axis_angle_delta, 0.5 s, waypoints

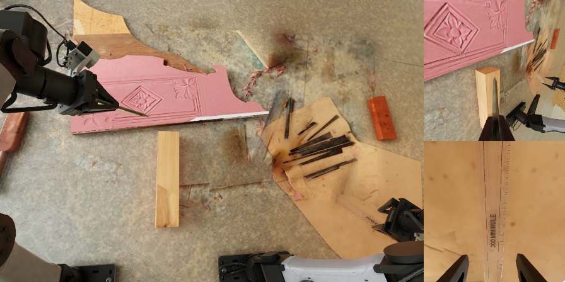R 104 -616 44, 0 1 -100, -82 58 0, 55. L 391 122 191, 5 -68 -73, 0 -74 68, 7. Camera 152 -24 712, 28 -14 -95, -4 -99 14

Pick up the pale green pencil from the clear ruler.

right position: -0.7 -0.9 -2.6; rotation: -0.12 -0.62 -0.78 0.2; gripper: 5.5
left position: 0.0 0.0 0.0; gripper: 0.0
